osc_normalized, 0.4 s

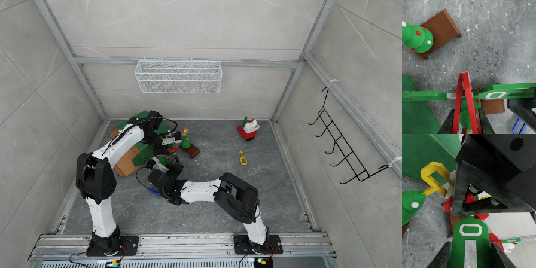R 331 65 149, 98 -4 -22, 17 -50 85, 43. L 381 101 144, 10 -39 -91, -97 -23 0, 25. Camera -124 -42 876, 65 -2 -76, -1 -100 2

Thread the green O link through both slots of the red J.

[0.003, 0.002, -0.012, -0.436, -0.120, 0.007, 1.00, -0.001, -0.003, 0.001, -0.004, 0.002, -0.001, 0.73]
